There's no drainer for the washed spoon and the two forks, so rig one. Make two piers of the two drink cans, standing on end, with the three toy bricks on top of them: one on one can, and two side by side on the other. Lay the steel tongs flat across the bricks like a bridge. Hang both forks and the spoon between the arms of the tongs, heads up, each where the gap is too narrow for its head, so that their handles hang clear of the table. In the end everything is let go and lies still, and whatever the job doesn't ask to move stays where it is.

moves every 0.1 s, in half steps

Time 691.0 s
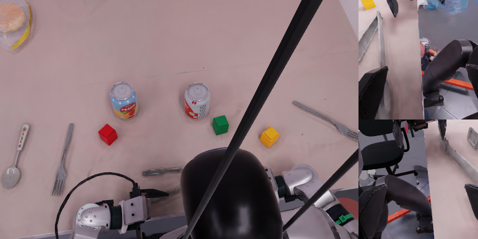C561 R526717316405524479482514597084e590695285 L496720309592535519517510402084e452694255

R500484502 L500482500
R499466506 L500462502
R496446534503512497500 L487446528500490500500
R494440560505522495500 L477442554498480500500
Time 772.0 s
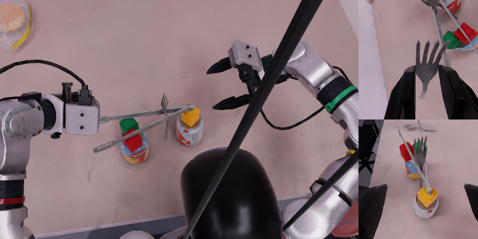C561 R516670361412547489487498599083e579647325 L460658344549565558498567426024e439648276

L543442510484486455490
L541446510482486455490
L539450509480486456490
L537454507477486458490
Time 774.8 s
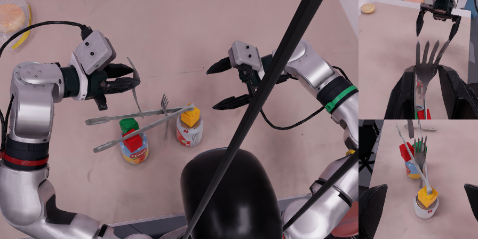C561 R516670361412547489487498599083e579647325 L481644349577545545549502413024e444644292

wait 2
L501506502
L501514504
L500528508
L502534511
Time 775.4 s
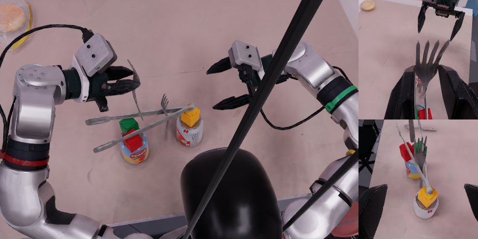C561 R516670361412547489487498599083e579647325 L480648351577546545550500413024e444646292

L507550512502506500490
L514562511504510501490
L515558508504512501490
L519556507506514499490
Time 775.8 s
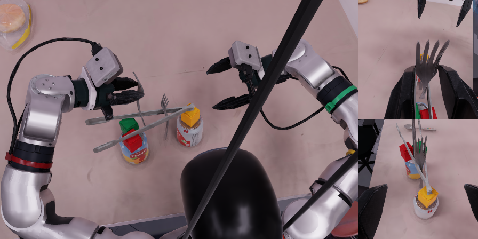C561 R516670361412547489487498599083e579647325 L481660352579547541546500411024e442651292

L519560508506514499490
L517560508504512499490
L513536505506508501490
L509532504506506501490
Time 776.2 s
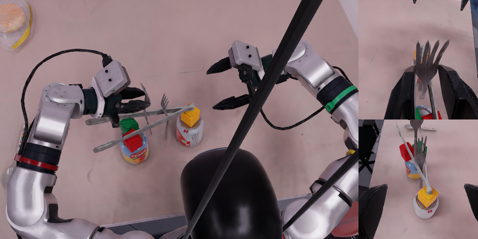C561 R516670361412547489487498599083e579647325 L484670354581546537541500409024e442656293

L509532504504506501490
L509532506
L507524506
L503520505504504501490
